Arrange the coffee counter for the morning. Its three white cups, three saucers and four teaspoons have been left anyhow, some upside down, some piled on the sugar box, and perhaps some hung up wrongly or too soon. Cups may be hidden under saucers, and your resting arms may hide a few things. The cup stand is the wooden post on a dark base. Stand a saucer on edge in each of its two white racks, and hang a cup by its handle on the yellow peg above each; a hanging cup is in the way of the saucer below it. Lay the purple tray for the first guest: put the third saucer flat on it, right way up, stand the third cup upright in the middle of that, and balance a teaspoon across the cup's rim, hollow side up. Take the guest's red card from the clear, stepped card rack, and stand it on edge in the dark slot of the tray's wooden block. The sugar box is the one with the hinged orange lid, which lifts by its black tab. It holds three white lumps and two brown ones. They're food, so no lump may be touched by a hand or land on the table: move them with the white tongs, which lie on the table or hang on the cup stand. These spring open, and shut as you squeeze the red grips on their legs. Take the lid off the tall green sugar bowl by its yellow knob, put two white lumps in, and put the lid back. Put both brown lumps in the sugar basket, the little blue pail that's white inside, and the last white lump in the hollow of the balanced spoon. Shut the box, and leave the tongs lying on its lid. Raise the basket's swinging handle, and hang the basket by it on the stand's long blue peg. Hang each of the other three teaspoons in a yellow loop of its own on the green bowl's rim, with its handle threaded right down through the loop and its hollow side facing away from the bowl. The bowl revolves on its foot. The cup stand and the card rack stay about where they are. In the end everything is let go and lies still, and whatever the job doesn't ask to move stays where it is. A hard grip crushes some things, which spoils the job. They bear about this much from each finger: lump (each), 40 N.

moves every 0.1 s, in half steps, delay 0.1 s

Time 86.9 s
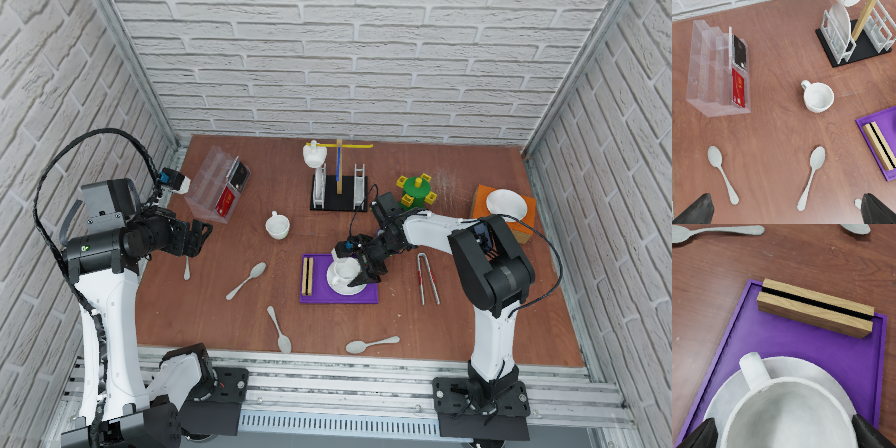C557 R503721361431570484472495596078 L428663358525571566594500465084

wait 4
R511494501
R518484505
R532472502499500496500
R542460501
R553438514
R555418526507502502500
R566428529521514493500
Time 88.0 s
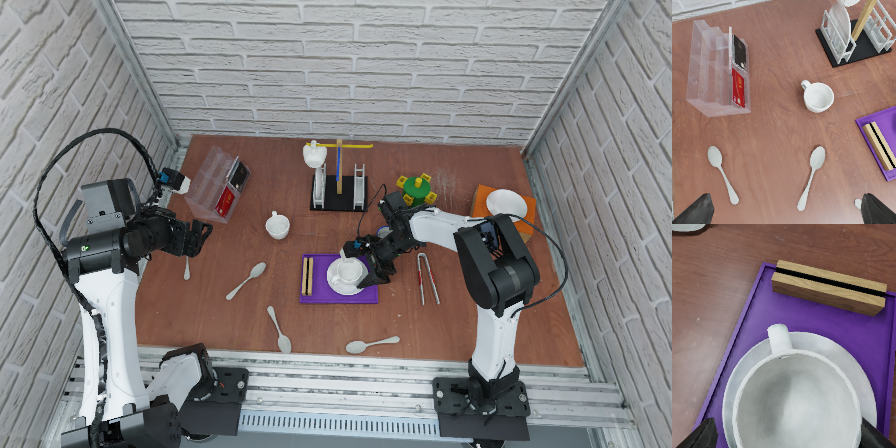C557 R510720361433572481472499596078 L428663358525571566594500465084

R580450520532526481500
R595472509536538469500
R605488514538546462500
R618490542545556458495
R628486560550562454495
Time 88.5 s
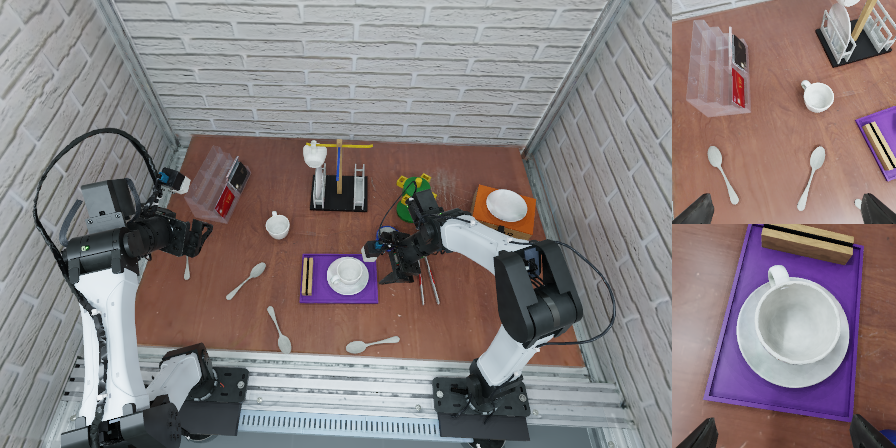C557 R526714361441581503486487598077 L428663358525571566594500465084

R649472584560572451491
R664458605569580446491
R676446616575586444491
R679436619578586443491
R680430614580586447491
